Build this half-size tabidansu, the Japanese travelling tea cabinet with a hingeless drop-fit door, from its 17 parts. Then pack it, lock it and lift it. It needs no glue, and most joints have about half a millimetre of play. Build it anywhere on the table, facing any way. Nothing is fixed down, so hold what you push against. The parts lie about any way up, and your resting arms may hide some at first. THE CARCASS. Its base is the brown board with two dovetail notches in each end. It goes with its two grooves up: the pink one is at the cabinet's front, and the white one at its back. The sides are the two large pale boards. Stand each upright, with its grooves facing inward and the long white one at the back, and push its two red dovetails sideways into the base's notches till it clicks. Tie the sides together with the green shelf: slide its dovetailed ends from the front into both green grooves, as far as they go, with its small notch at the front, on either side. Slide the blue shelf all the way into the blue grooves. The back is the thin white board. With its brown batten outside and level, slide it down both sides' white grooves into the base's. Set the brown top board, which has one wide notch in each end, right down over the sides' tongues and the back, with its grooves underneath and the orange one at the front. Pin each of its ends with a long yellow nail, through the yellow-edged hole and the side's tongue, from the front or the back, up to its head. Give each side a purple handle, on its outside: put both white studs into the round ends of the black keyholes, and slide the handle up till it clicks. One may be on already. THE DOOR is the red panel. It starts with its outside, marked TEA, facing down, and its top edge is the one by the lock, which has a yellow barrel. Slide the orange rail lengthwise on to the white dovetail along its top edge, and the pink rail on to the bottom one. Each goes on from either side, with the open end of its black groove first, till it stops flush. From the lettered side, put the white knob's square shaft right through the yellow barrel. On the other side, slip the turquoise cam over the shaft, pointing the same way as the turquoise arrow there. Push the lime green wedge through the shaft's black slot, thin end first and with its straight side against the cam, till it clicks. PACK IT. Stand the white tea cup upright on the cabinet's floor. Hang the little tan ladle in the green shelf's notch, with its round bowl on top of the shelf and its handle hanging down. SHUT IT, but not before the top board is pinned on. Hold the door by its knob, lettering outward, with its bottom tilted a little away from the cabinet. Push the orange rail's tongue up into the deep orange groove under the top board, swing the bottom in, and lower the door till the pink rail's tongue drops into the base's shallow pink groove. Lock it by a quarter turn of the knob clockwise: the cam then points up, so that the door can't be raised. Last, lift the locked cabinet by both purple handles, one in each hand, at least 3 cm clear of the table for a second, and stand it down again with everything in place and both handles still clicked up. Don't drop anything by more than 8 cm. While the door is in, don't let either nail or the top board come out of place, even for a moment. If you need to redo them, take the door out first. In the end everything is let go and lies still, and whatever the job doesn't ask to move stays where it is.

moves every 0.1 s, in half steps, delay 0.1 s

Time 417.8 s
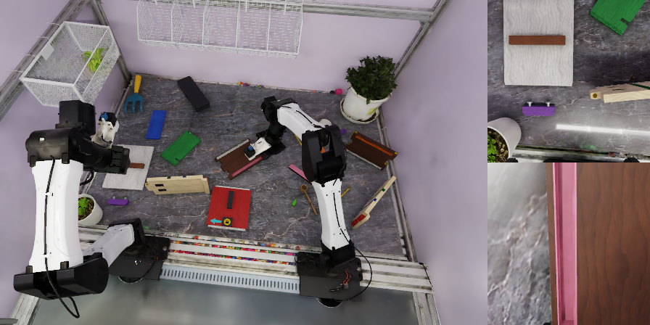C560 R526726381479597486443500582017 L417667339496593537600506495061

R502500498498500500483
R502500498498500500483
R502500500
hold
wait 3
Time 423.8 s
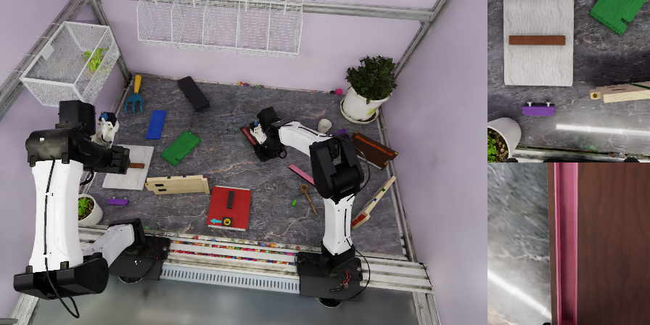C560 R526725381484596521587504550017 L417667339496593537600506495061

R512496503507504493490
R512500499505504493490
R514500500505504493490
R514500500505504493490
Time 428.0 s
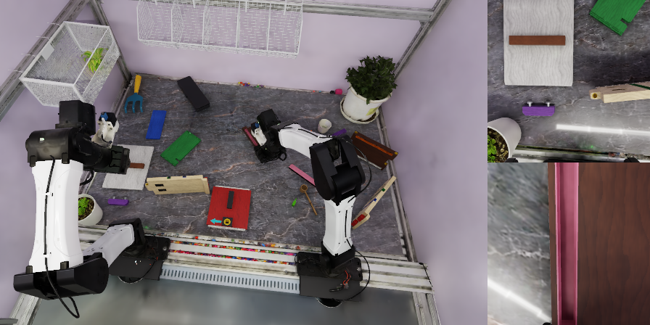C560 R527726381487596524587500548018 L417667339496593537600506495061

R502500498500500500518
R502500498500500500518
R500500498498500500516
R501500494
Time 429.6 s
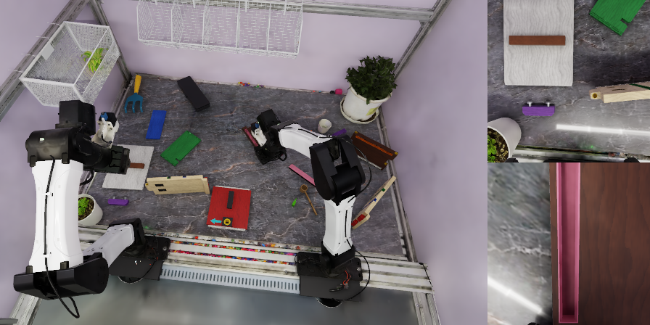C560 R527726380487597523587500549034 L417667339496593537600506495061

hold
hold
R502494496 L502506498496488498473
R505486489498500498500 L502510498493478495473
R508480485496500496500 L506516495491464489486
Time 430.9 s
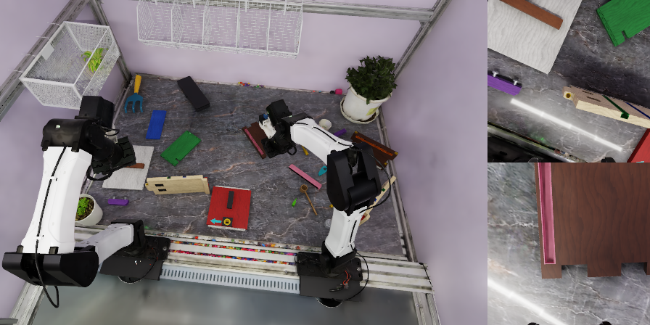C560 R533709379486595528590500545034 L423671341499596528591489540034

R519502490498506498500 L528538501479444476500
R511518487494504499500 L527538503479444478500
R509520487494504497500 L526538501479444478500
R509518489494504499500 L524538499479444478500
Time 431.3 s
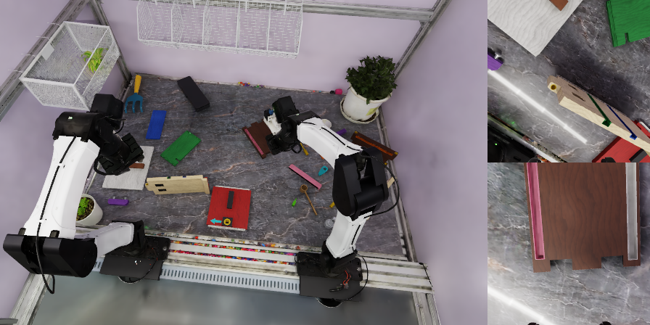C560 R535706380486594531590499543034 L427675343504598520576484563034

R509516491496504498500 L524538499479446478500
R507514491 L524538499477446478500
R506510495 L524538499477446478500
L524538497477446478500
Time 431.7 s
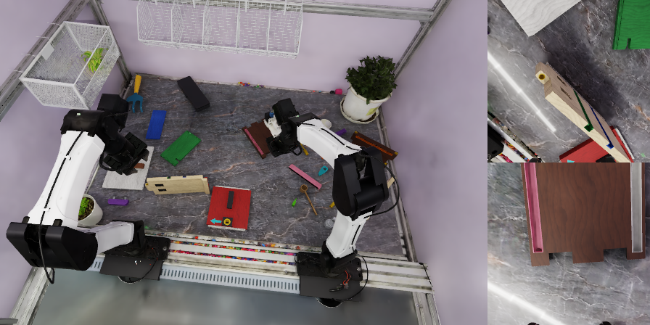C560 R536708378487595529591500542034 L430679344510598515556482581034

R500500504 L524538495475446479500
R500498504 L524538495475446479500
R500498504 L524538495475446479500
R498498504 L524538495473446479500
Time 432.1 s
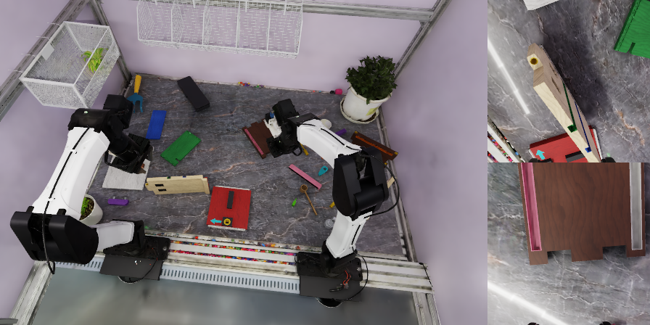C560 R536708378487595529591500541034 L433683346516598512532483593034

R498498504 L521536494476448481500
L515530492478460484500
L511528487479466488500
L508528485479470490500
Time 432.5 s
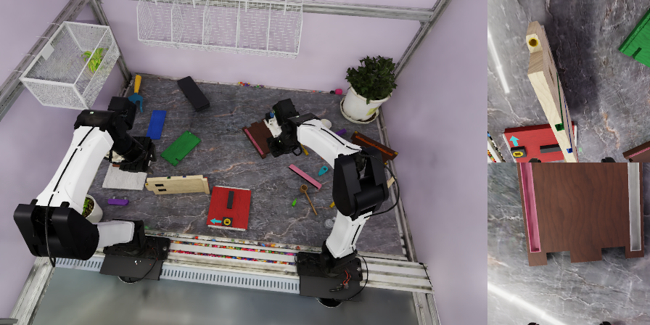C560 R536708378487595529591500541034 L436686347523597510511487599034

L506530481477472493500
L502532478477476495500
L499532474477478495500
L497530474477482496500
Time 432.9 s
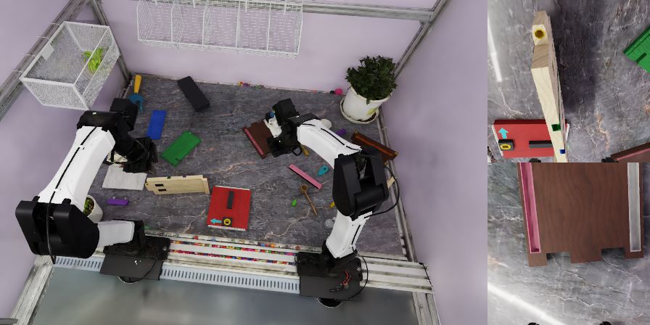C560 R536708378487595530591500541034 L437688347525596508500492600034

L497524476482488498500
L498518478484492498500
L498518478486494500500
L500518478486494500500
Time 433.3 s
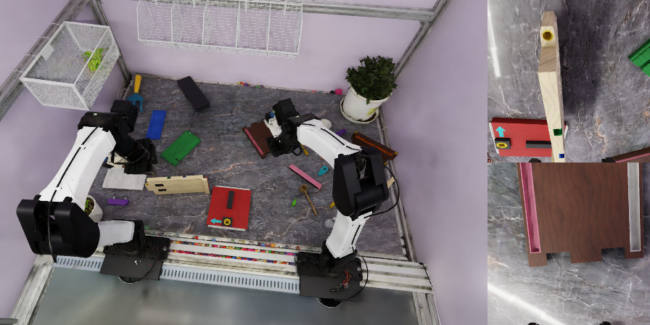C560 R536708378487595530591500541034 L437689347526596507495494600034

L500518478486496500500
L500512482488496499500
L499508488490498499500
L499504490494498499500
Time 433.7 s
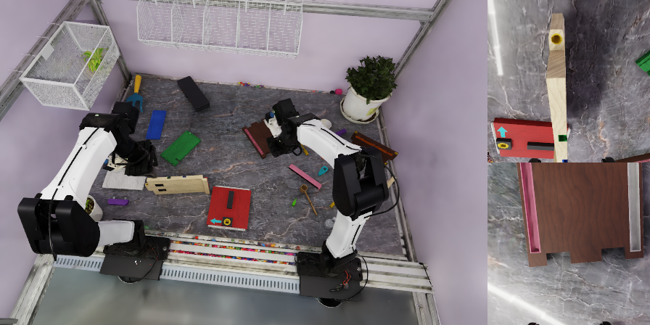C560 R536708378487595530591500541034 L437691346526597504493497600034

L499502490
L499500492
L500498496
hold
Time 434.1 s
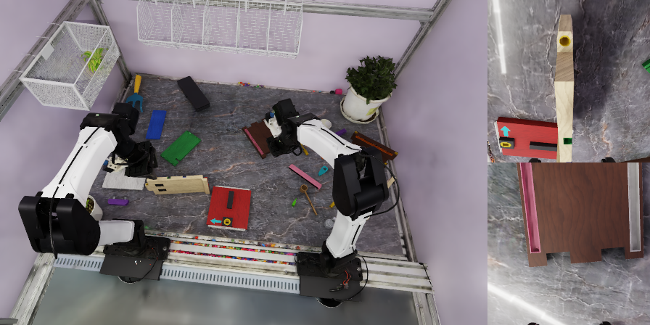C560 R536708378487595530591500541034 L437691345526597502493500600034

hold
hold
hold
L506514499
L510528499500502502500
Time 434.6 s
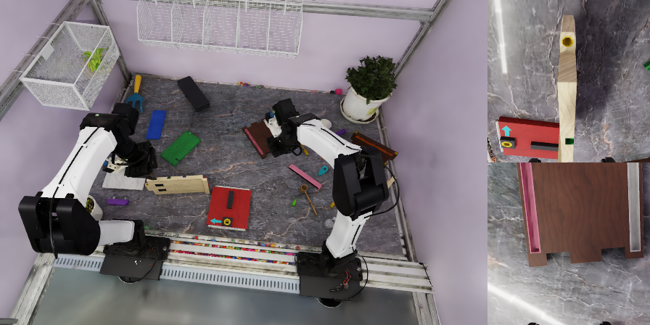C560 R536708378487595530591500541034 L437691344526597502493500600034

L514540498
L515542506
L515540512508502501500
L514536517510502501500
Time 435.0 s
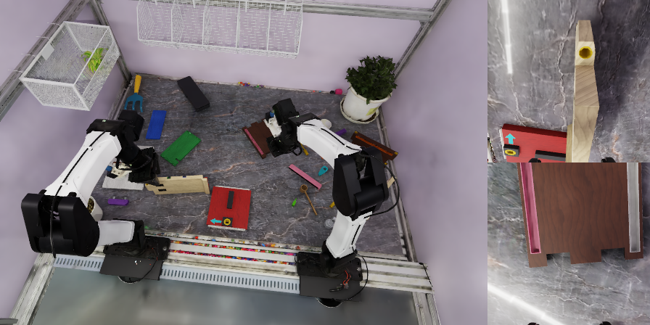C560 R536708379487595530591500541034 L438698342526597498493504600034

L512528519510500501500
L508516517510500501500
L506514517508500501500
L508514513508502501500
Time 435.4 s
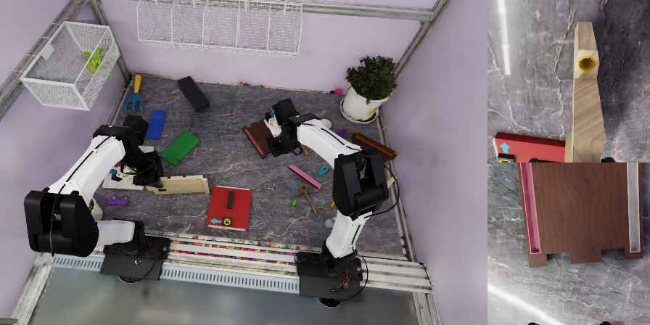C560 R536708379487595530591500541034 L439702343526596499492503600034

L507518511506502501500
L509520511506502501500
L507518511506502501500
L507514511
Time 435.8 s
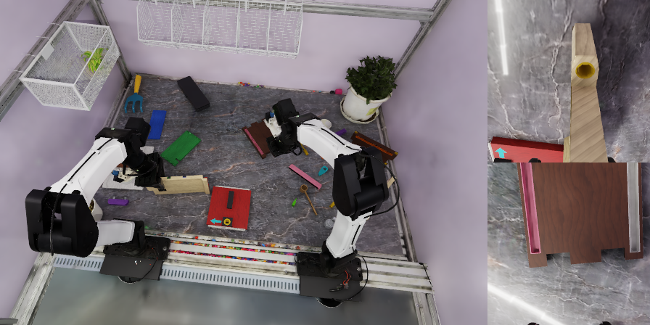C560 R536708379487595530591500541034 L440704343526596500492502600034

L505508511
L505506509
L503504510
L503504508
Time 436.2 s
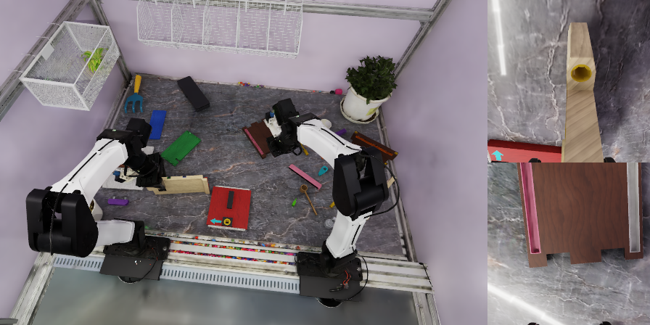C560 R536708379487595530591500541034 L441705343527596501492501600034

L503504508
L503504506
L500504504
L500504502
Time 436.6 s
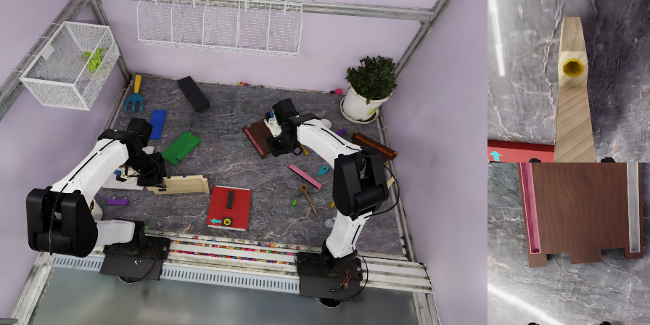C560 R536708379487595530591500541034 L441705344527596502493500600034

hold
hold
hold
L498500498500500502466
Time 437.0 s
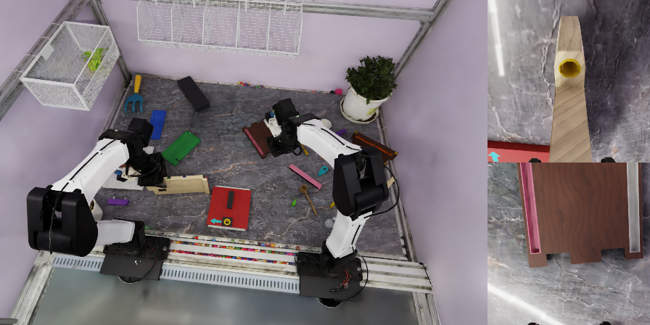C560 R536708379487595530591500541034 L441706344527596502493500600034

L498500498500500500466
L498500498500500500486
L500500500500500500489
L498500500500500500489
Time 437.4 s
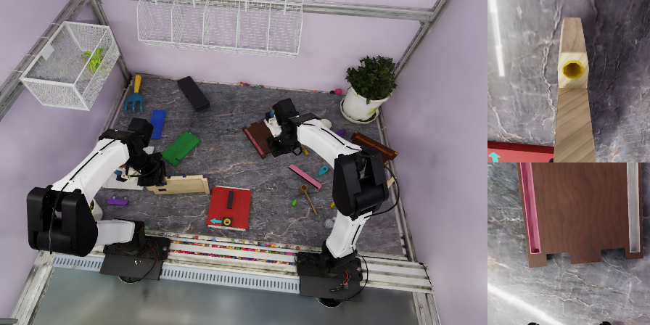C560 R536708379487595530591500541034 L441706344526596502493500600012

L498500500500500500489
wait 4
R486502522503498512465 L500480502502506500490
R475504543508498521465 L500460504502510500490
R461506569512498535486 L509448529514520496490
R453512582515498543500 L518442554525528493490
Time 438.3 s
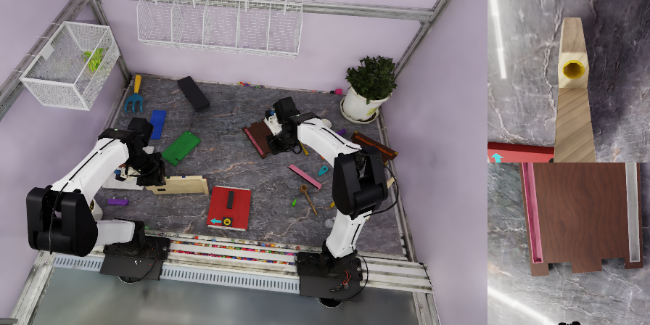C560 R535707382483593532591503541000 L441704344525597502495499600012

R457510565512498537500 L520456552525526491490
R455508569512498539500 L527460557527530489490
R454508578515500543500 L533456565531534486490
R462506573512500539500 L533456565531530486490
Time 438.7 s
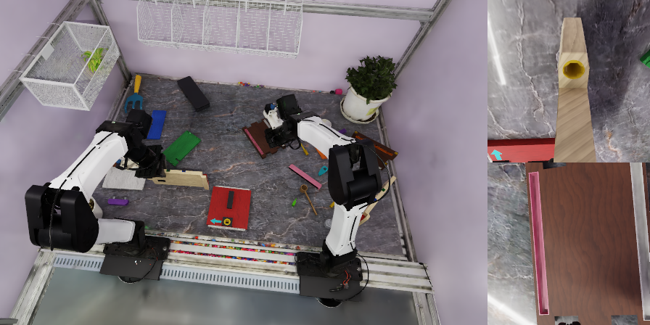C560 R530710392468587537590515541000 L442700350526596506507492599012

R473518567510500535500 L541448576537534486490
R479522563510500531500 L547444579539538486490
R485536550507500523500 L554440590543544485490
R494552533504500516500 L559438596545546485490
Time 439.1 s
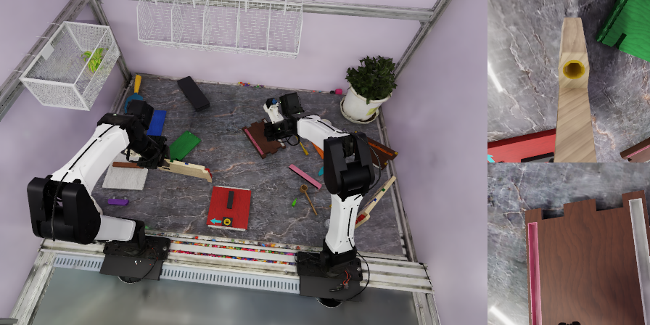C560 R528714401457580541588526540000 L445696358530595513522480595012

R494540517501500510500 L559438594547548487490
R493522509501498508500 L561438592549548486490
R494512503501498506500 L560438590551548486490
R496512500 L563436592551548488490
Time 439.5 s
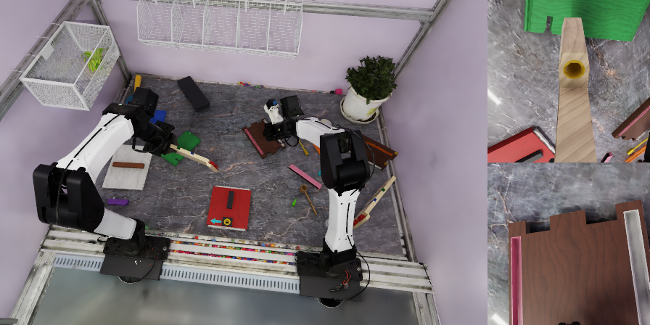C560 R528718405455579542587529540000 L451692369535591521540465584012

R496514498 L565436591553548488490
R498514498 L567434591555548488490
R498514496 L566432589555546488490
R499514494 L566432589557546490490
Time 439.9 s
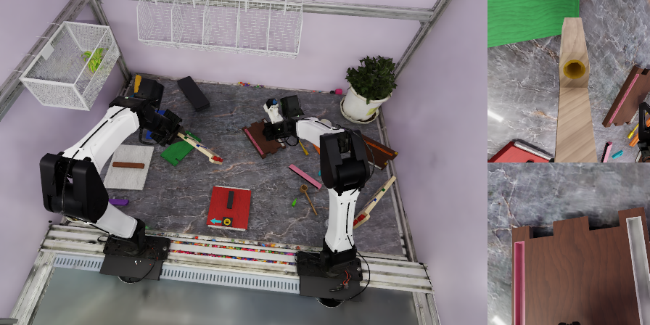C560 R527718405453577543586530541000 L457689379541587528556451567012

R501512494 L568430589559546489490
R500506496 L568430587559546491490
L570428585561546491490
L570426585561546491490
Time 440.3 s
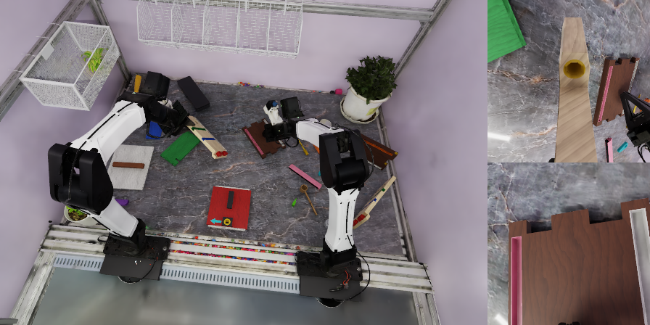C560 R527720405452578542586531541000 L463686388547581535567441546012

L572424582563546491490
L571424581563546491490
L573424578565546491490
L573422576568544492490
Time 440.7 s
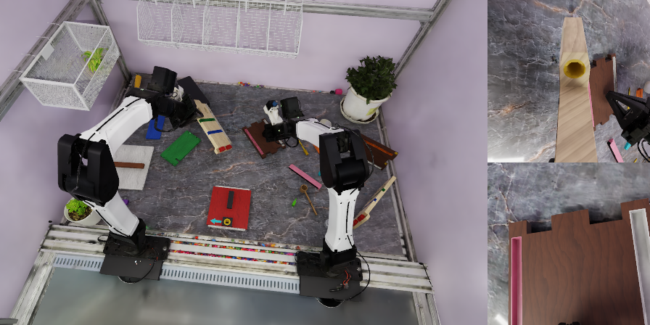C560 R527720405452578542586531541000 L470684397553575540574436520012

L575422574570544492490
L575420572570544492490
L574418570572544492490
L572418568572542492490
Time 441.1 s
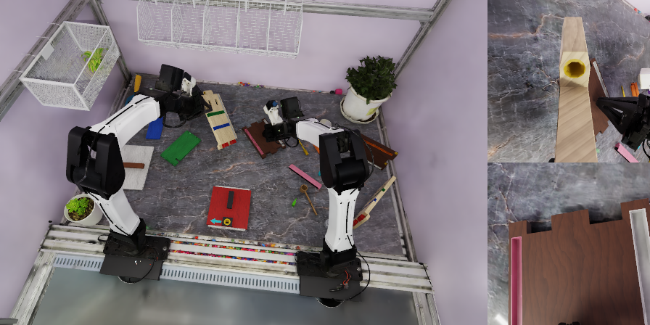C560 R527720405452578542586531541000 L477684404559568543577437494012

L574418564574542492490
L575418562574542492490
L575418558576542491490
L575418556576540491490
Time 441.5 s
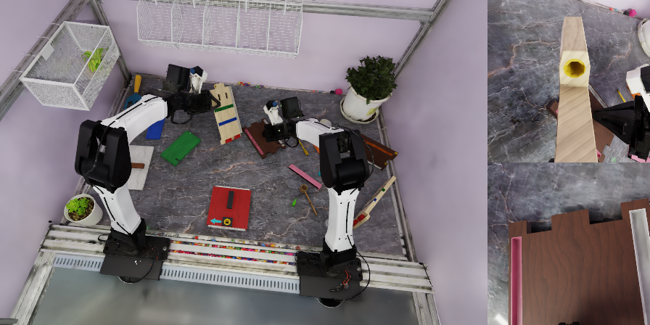C560 R527720405452578542586531541000 L484684410565560546575442468012

L572418552578540493490
L572416550580538493490
L572418548580538493490
L572418546579538491490
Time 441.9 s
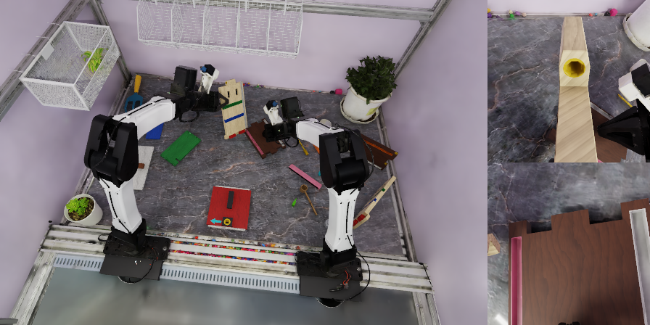C560 R527720405452578542586531541000 L491685415571552548570454445012

L571420542579536491490
L569422537579534491490
L564424533578532491490
L562424529576530491490
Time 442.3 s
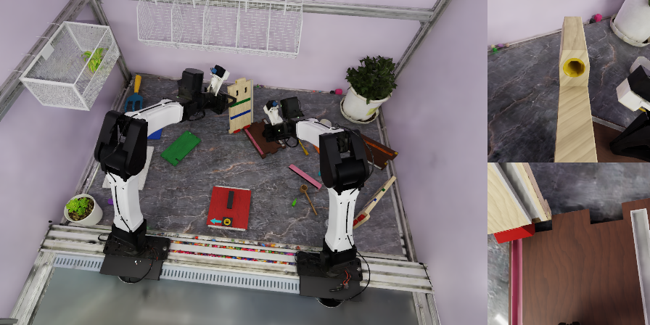C560 R527720405452578542586531541000 L498687419576543548562471427012

L557430526572528492490
L555432524569526490490
L551446520561522491490
L546458519555520492490
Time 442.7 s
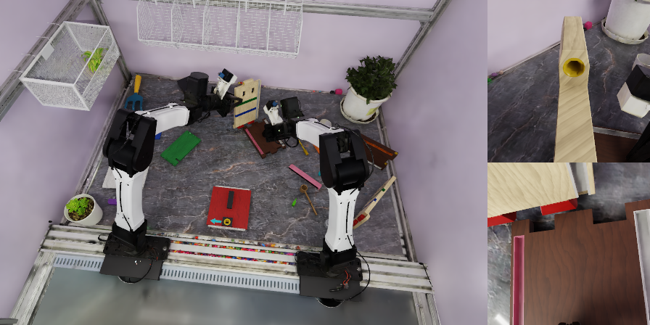C560 R527720405452578542586531541000 L503689421580536548555487417012

L538452516545516489490
L531456509535512490490
L527466503525510489490
L524474499521508490490
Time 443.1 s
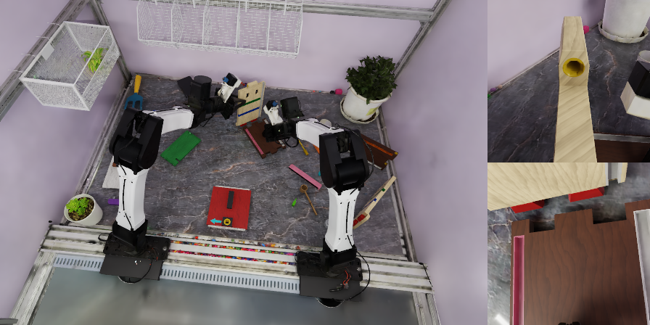C560 R527720405452578542586531541000 L506691423582532548551496414012

L522480498517508490490
L520484498515508492490
L518488498513508492490
L520494496509508493490
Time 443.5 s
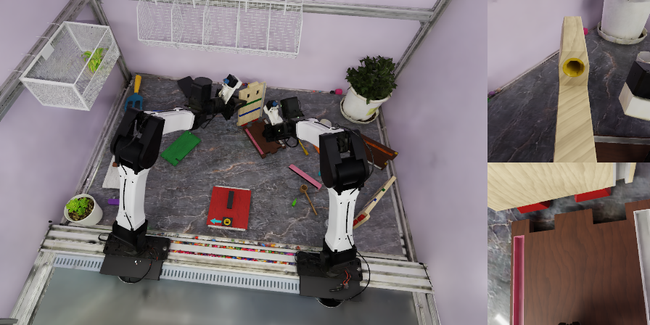C560 R527720405452578542586531541000 L507692422582530548551498414012

L519500494509506495490
L519504494508506495490
L517504494506506495490
L517502494506506495490
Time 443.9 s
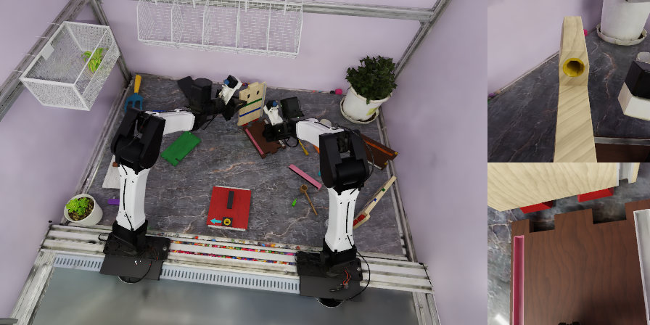C560 R527720405452578542586531541000 L507692422583529548551498414012

L515502494506506495490
L515502494504506496490
L516502496504506496490
L516502496504506496490
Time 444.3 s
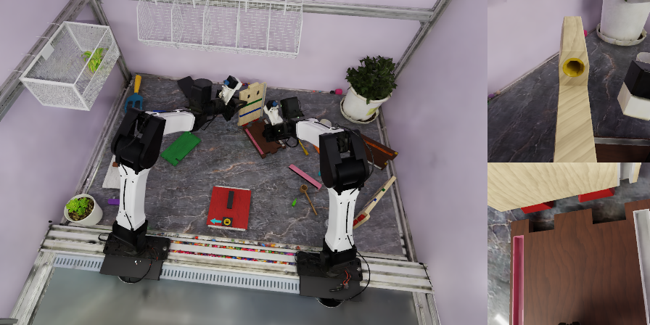C560 R527720405453578542586531541000 L507692422583528548551499414012

L516502496504506498490
L511500495502506498490
L508500495
L506498495
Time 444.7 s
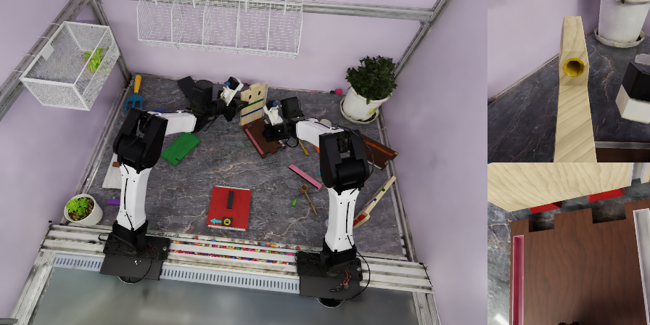C560 R527720404453578542586531541000 L509693422584527548550500413012

L504498498
L504498498
L504498498
hold
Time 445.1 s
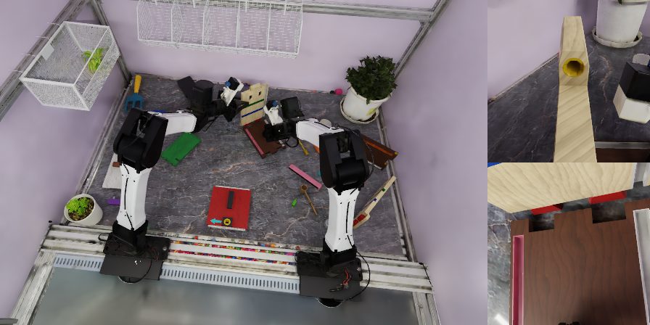C560 R527720404453578541586531541000 L509693422584526547548500413012

hold
hold
hold
R500506500
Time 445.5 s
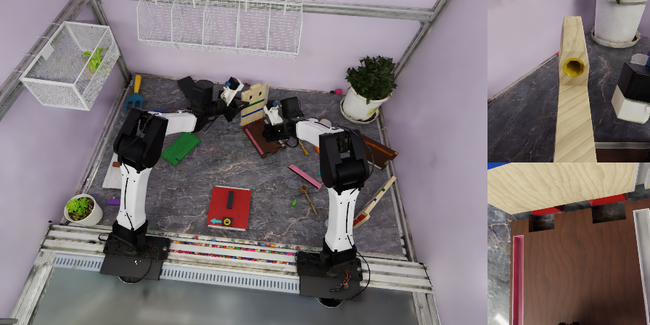C560 R527720404453578541586531541000 L509693421585526546548500412012

R500512500
R498516502
R498520502
R498518504
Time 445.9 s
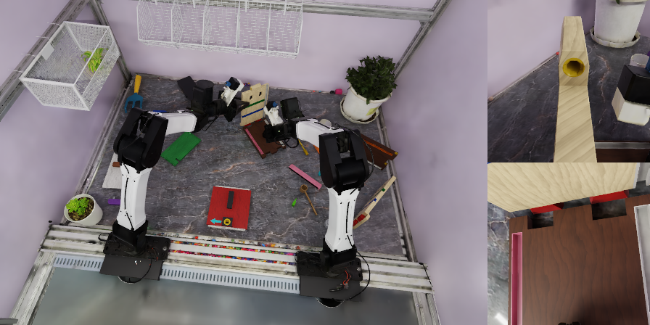C560 R527720404453578541586531540000 L509693421585526546548499412012

R498514504
R499510506
R499506506
R499506506
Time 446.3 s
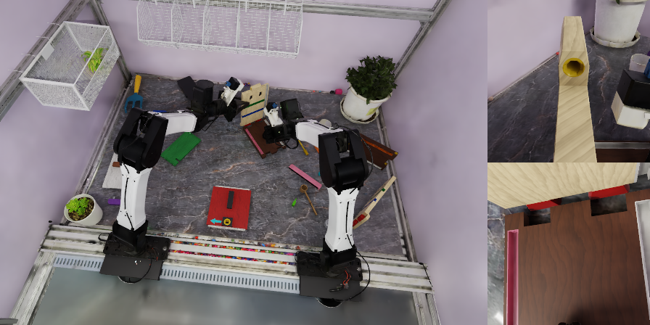C560 R527722404453578541586531540000 L509693421585526546548499412012

R499506506
R499506506
R500506504
R500504502
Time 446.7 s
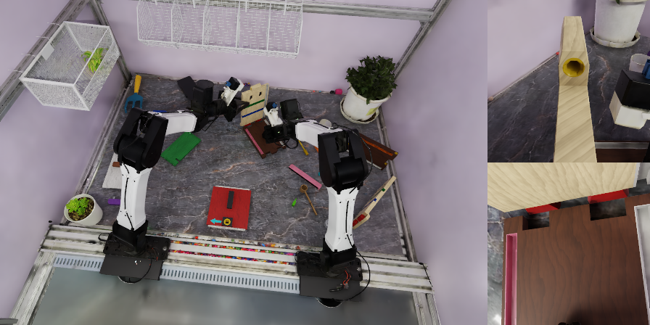C560 R527722405452577542586531541000 L509693421585526546548499412012

R500504498
R500504498
R500504498
R502504498 L500496498
R502504498 L501494494502502500490
R500504498 L501494494
R500504498 L501496494
R500504498 L501494494
R502504498 L501494494
R500504498 L501496494
R502504498 L501496494
R502504498 L501496494
R502504498 L501496494
R500504498 L501496494
R500504498 L501496494
R500504498 L501496494
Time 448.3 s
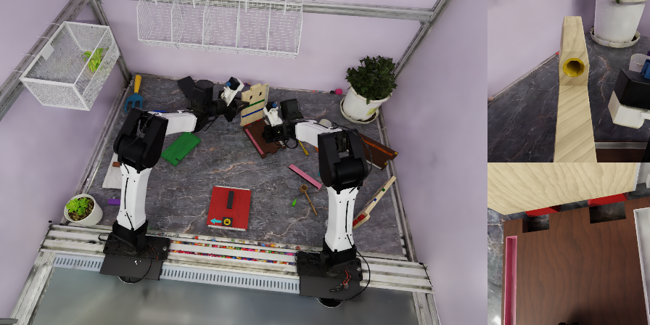C560 R527722405452577542586531541000 L510693421585526546548500412012

R500504498 L500496496
R502504498 L500496498
R502504498 L498496500
L498496502
